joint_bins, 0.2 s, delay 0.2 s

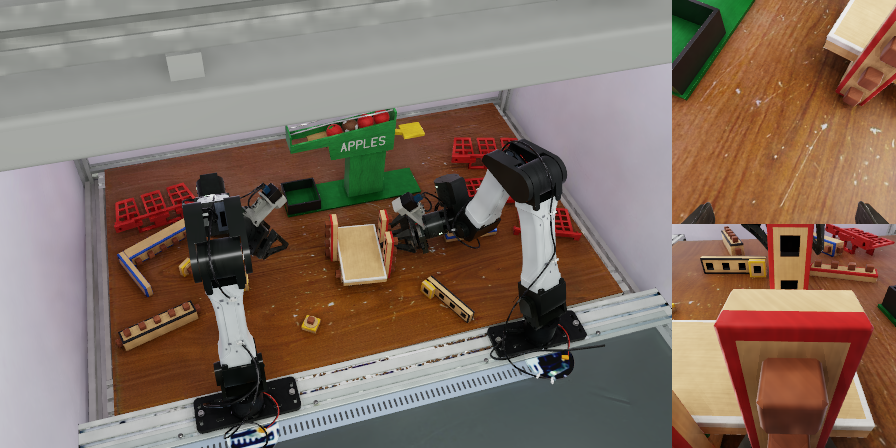R joints 17 113 34 44 -63 -31, 303 -69 48, 13 95 -27, 99 -14 0, 31. L joints -1 99 58 -28 44 55, 349 179 77, 22 -70 -67, -92 -38 10, 71. Camera -598 311 1164, 65 -19 -74, -27 -96 1

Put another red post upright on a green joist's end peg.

128 128 128 128 128 128 0 129 122 122 143 110 105 202
